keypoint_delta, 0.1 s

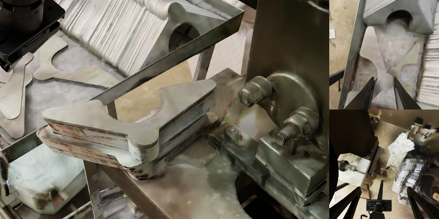R 415 158 118, 22 88 42, 88 1 -48, 93. L -199 406 514, -26 92 30, 60 -8 79, 40. Camera 460, 0 70 71, 100 0 0

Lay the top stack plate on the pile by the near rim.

R500500500 L494516504479499488495494503
